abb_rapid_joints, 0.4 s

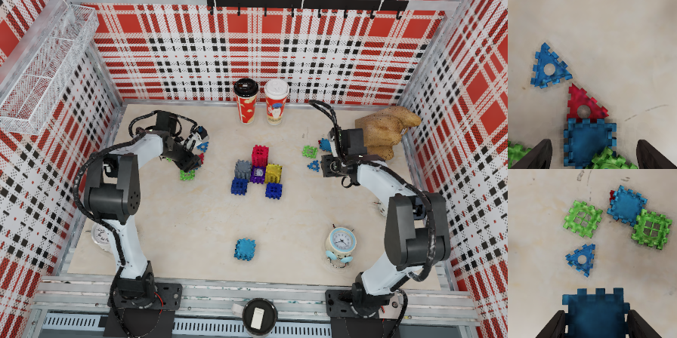R joints 8 94 59 -20 -3 -2, 408 -235 96, 56 14 -81, 20 -98 -3, 49. L joints -3 113 76 -29 18 42, 448 227 48, 37 -33 -87, -75 -66 -7, 65. Camera -169 -8 942, 54 2 -84, 4 -100 0
T_ROB_R: MoveAbsJ [7.8,93.7,59.3,-20.1,-3.2,-1.8], vmax, fine, tool0;
T_ROB_R: g_MoveTo 48.8;
T_ROB_L: MoveAbsJ [-3.0,112.9,76.3,-29.0,17.6,42.4], vmax, fine, tool0;
T_ROB_L: g_MoveTo 64.9;

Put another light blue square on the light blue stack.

T_ROB_R: MoveAbsJ [9.0,89.8,56.8,-20.6,-5.0,-4.7], vmax, fine, tool0;
T_ROB_R: g_MoveTo 37.3;
T_ROB_L: MoveAbsJ [-2.3,116.2,76.7,-26.8,19.1,43.0], vmax, fine, tool0;
T_ROB_L: g_MoveTo 65.4;
